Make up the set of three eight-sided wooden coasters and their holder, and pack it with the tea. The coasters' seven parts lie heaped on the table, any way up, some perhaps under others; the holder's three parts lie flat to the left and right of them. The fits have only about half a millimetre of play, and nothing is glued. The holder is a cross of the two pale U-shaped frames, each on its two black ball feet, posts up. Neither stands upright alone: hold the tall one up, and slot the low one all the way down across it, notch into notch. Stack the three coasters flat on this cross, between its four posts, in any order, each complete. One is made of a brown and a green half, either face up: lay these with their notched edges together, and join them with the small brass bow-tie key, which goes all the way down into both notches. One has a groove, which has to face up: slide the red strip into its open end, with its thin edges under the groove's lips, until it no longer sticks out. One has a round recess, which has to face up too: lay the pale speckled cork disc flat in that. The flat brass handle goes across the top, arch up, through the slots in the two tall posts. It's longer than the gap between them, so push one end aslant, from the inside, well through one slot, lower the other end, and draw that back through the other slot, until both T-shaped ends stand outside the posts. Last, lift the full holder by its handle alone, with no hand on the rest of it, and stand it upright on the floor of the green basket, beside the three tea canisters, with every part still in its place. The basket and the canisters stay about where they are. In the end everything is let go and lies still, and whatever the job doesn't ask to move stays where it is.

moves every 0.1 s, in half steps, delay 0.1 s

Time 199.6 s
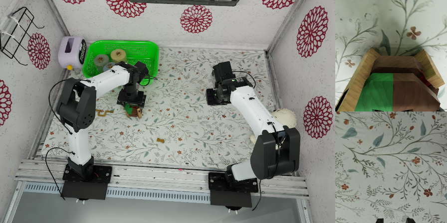C562 R547693367495593536599501511021 L457717369493600496599506488075

L504498506
L502498506
L502498506
L502498506
L502498504
L502498504
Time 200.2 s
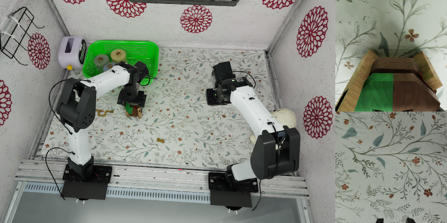C562 R547693367495593536599501511021 L457717370493600497599506488075

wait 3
L500500502
L502502504
L502504502
L500506502
L500506500
L500506500
L500506500
L500506500
L500506500
L500506500
L500506498
L498506498
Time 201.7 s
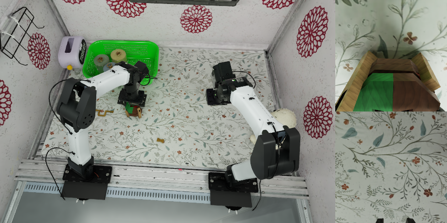C562 R547693367495593536599501511021 L457717371494600498599506488075

L498504498
hold
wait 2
L498500500502500494500
L498502502505500490500
L500504502505500490500
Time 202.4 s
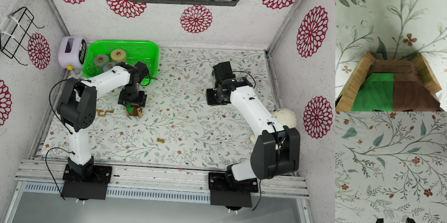C562 R547693367495593536599501511021 L458718371495600499599505489075

L500506500503502492500
L500504500
L500504498
L500504498
L498504498
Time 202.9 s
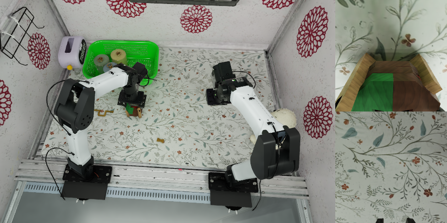C562 R547693367495593536599501511021 L458719370497600500599503489075

L498504498
L498504498
L500504498
L500504498
L500504498
L500504498
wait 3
L498502498498500500519
L498502498500500500519
L500500498500500498513
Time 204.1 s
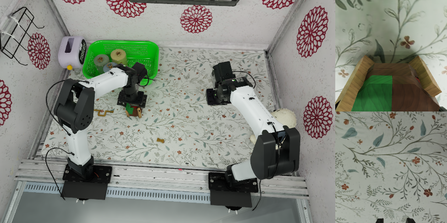C562 R547693367495593536599501511021 L458720371498600501599502488093

hold
L500494500
L500494500
L500494500
L500494500
L500494500
L500494500
L500494500
L500494500
L500494500
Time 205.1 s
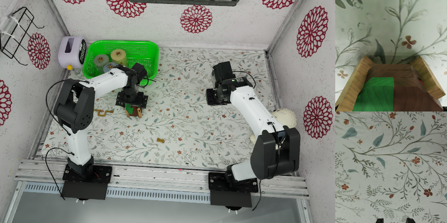C562 R547693367495593536599501511021 L457720370498600500599502488093

L500494502
L502494502
L502494502
L502494504
L502494504
L502496504
L500496502
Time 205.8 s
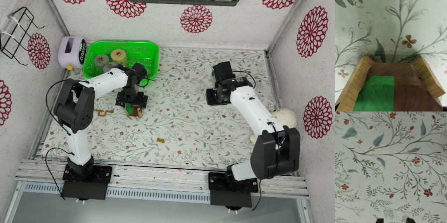C562 R547693367495593536599501511021 L457720371498600500599502488093

hold
hold
hold
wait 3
L498474496496500502500
L495448492494502504500
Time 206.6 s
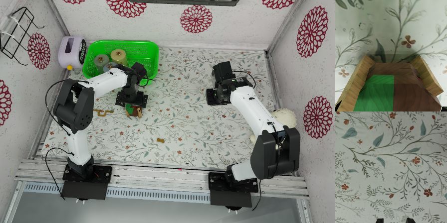C562 R547693367495593536599501511021 L457719371498600500599502489093

L500426494498506502500
L501420490498510502500
L501438482496518502500
L502456478496524502500
L504476472494532504494
